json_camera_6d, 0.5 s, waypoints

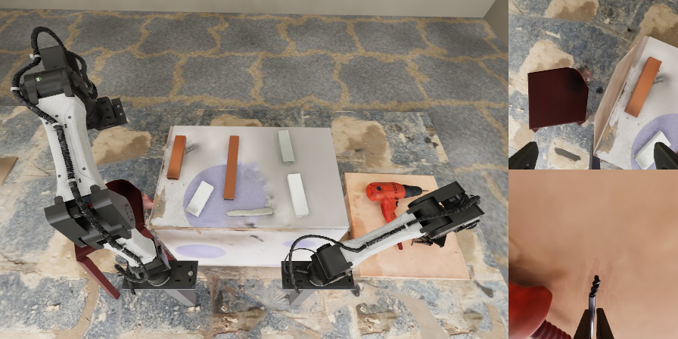R 599 259 1028, -12 53 84, 83 51 -21, 5. L -398 -115 724, -19 13 97, 92 -32 23, 94. Camera 1007, 2 -55 -84
{"right": {"position": [0.599, 0.259, 1.028], "rotation": [0.539, -0.676, 0.503, 0.834, 0.512, -0.206], "gripper": 0.005}, "left": {"position": [-0.398, -0.115, 0.724], "rotation": [-0.337, -0.940, 0.054, 0.921, -0.318, 0.225], "gripper": 0.094}}

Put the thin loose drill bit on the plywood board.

{"right": {"position": [0.609, 0.245, 1.018], "rotation": [0.525, -0.704, 0.478, 0.847, 0.488, -0.212], "gripper": 0.000}, "left": {"position": [-0.398, -0.115, 0.724], "rotation": [-0.337, -0.940, 0.054, 0.921, -0.317, 0.225], "gripper": 0.094}}
